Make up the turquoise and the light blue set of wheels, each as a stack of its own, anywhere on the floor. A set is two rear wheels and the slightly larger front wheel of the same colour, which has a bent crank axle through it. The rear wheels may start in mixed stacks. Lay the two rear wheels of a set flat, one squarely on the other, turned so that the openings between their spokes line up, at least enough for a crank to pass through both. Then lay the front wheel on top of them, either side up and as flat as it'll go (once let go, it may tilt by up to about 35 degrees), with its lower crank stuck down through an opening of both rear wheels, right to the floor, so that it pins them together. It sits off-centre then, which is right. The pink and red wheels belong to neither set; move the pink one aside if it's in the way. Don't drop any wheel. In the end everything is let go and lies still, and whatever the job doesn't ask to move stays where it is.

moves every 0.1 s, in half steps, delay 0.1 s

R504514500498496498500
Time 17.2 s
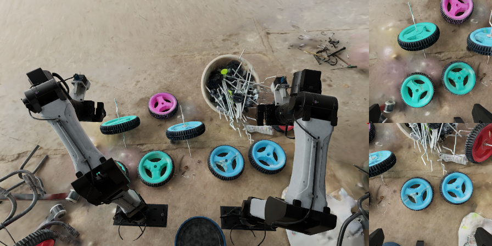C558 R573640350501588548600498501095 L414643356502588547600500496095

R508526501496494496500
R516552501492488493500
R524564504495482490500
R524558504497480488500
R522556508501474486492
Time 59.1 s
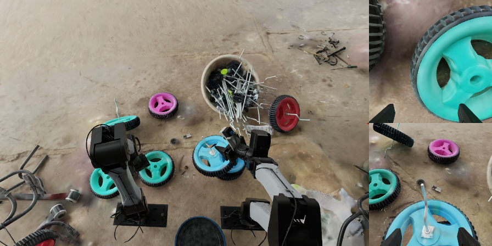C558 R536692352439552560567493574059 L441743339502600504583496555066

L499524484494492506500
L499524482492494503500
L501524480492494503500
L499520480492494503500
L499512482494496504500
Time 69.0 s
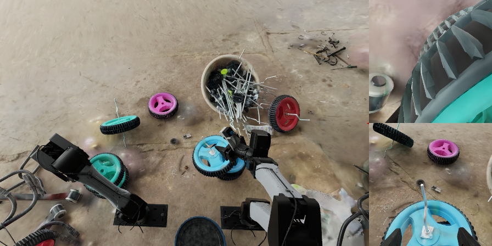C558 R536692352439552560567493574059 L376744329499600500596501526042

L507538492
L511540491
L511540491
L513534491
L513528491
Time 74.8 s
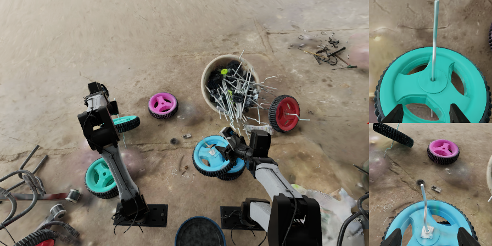C558 R536692352440552560567493574059 L399718412492591540597498524049

L495510544508496507500
L493508540508496507500
L491508537508496507500
L494510534508496505500
L494512536508496505500
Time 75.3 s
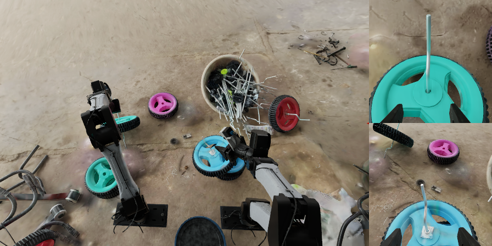C558 R536692352440552560567493574059 L400719417492590543597498524049

L494510532506496504500
L494506528506496506500
L494504522506496506500
L493504520506496506500
L491504517504496504500
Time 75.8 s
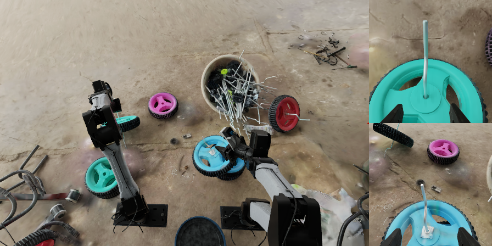C558 R536692352440552560567493574059 L400720419491590544597498524049

L491504515504496504500
L493504514504496504500
L495504510
L497502508
L498500504
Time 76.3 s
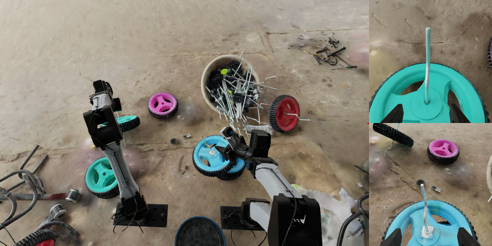C558 R536692352440552560567493574059 L399721421489589545597499526049

hold
hold
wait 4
L500508506
L497516514500502498500
L492538526
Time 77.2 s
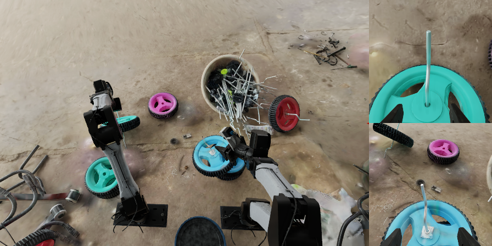C558 R536692352440552560567493574059 L399721422488588546597499526049

L492560530500504496500
L494574526
L496574522
L500556522
L500540522
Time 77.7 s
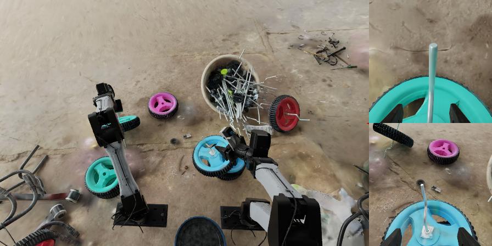C558 R536692352440552560567493574059 L396733428488588546597499526049

L501522516
L503516510
L508512503
L510510497
L510510495
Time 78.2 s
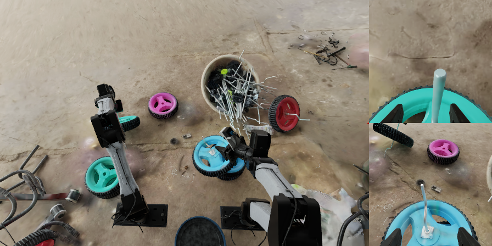C558 R536692352440552560567493574059 L395736431488587547597500526049

L510510495
L510508495496502496460
L510510495496502496460
L510508495496502496472
L506508494498502498493
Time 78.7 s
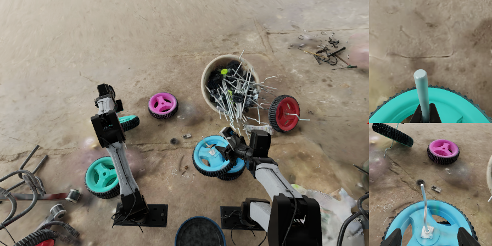C558 R536692352440552560567493574059 L395736431488588547597499526007

L506508494498500498494
L504508494498500498495
L506508494498500498495
L507494492
L507482490
L505450486
L505416484500500500495
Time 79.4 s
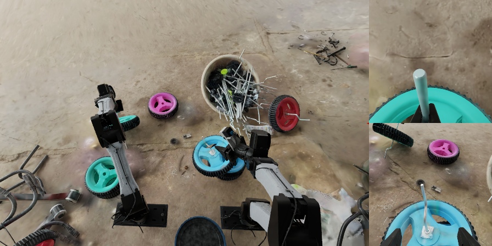C558 R536692352440552560567493574059 L395737431489587547597499525007

L502374474506500500495
L496334466514500505495
L489334485520500507495
L479348515525500510494
L467332518535500514495
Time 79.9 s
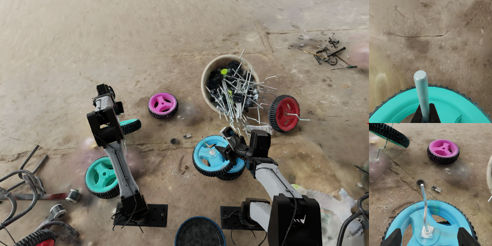C558 R536692352440552560567493574059 L400730422493591541597496525007

L469360514529500512495
L468328496533498514495
L467336514535500516495
L473352518531500516495
L471330514537502517495
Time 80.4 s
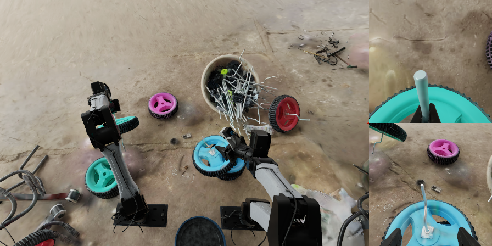C558 R536692352440552560567493574059 L398719418491588546596496526007

L475354514533502516495
L472324496537500517495
L469334508537500517495
L473354512533500516495
L472336504537502519495
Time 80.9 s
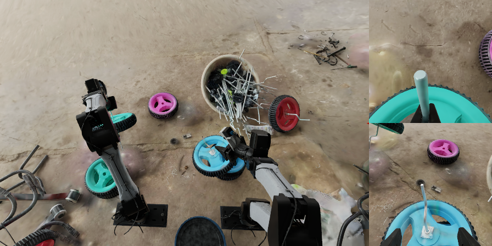C558 R536692352440552560567493574059 L397708415490585552596496526007

L478358504533502516495
L475328486537502517495
L472336500537500519495
L476354506533500518495
L475340490539502521495
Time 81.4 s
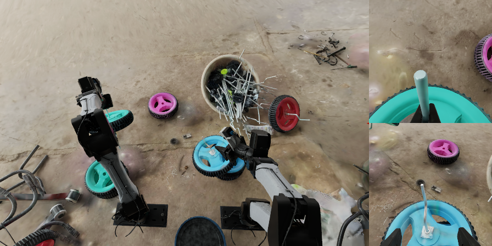C558 R536692352440552560567493574059 L396697412488582557596495527007

L474326466543502521495
L474336470541502519495
L470344494539500521495
L469340484545502523495
L471342450547502523495
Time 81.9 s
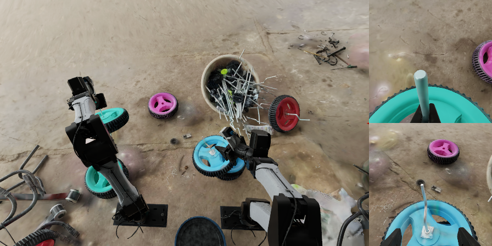C558 R536692352440552560567493574059 L394686404486577563596495528007

L479352454541504521495
L471356482539502523495
L471364490542504527495
L478378468542506525495
L478376442544506525495
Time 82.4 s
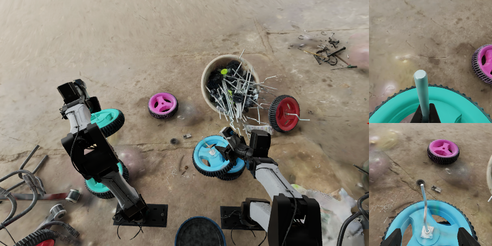C558 R536692352440552560567493574059 L392679394485571568596494528007

L471372458540502525495
L469372462544504529495
L473382460544506531495
L478394442544508529495
L477398458538506529495
